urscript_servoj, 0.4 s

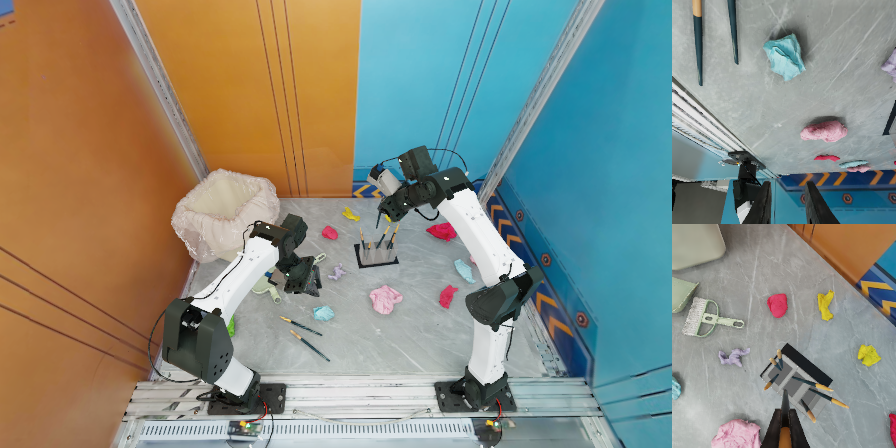R joints 24 113 131 -72 -12 -19, 423 -72 292, 44 43 -79, 73 -68 4, 6. L joints -23 89 78 -74 29 -101, 234 119 165, -12 -47 -87, 98 -22 -1, 23. Camera -121 64 867, 65 0 -76, -1 -100 -1
servoj([0.4253, 1.9776, 2.2897, -1.2482, -0.2050, -0.3374]) # right
rq_move(238) # right
servoj([-0.3936, 1.5540, 1.3601, -1.2899, 0.5064, -1.7658]) # left
rq_move(190) # left

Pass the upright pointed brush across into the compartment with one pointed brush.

servoj([0.3885, 1.8995, 1.9700, -1.0223, -0.1889, -0.3474]) # right
rq_move(255) # right
servoj([-0.6350, 1.4755, 1.0035, -1.0846, -0.0058, -1.7997]) # left
rq_move(189) # left
